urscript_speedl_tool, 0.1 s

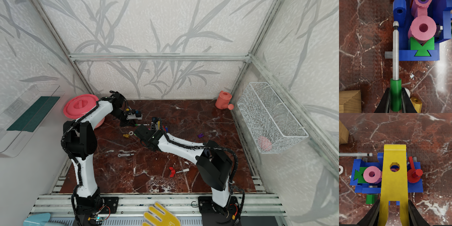R -82 679 388, -2 74 67, 100 1 2, 39. L -236 710 485, 46 88 4, 4 2 -100, 13. Camera 797, 0 77 64, 100 0 0

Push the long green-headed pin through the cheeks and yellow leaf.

speedl(in_tool([0.002, -0.003, -0.004, 0.00, 0.00, 0.00]), a=5) # right
rq_move(180) # right
speedl(in_tool([0.006, -0.002, -0.002, 0.00, 0.00, 0.00]), a=5) # left
rq_move(255) # left
